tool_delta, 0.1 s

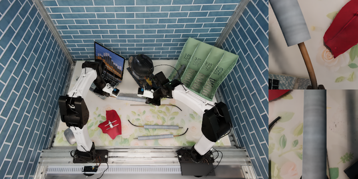R 68 799 393, -53 85 5, 10 0 99, 18. L -181 784 431, 22 97 -13, -47 -1 -89, 5. Camera 935, -1 86 51, 100 2 0

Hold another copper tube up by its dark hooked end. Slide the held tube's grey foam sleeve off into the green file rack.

R441490469502496499482 L501501501500501500495
